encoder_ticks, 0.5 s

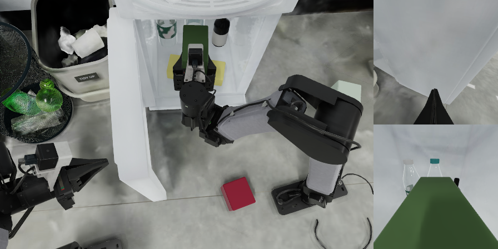R joints 45 113 50 60 63 2, 413 -103 164, 95 -31 -4, -31 -95 1, 59. L joints 5 55 44 -58 76 62, 174 166 239, 17 -96 -24, -97 -21 13, 0. Camera 24 34 745, 34 -10 -94, -28 -96 0
2565,3334,2622,2736,2767,2066,59,2105,2669,2543,1383,2914,2757,0

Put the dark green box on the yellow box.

2549,3448,2643,2947,2760,2032,19,2105,2669,2543,1383,2914,2757,0
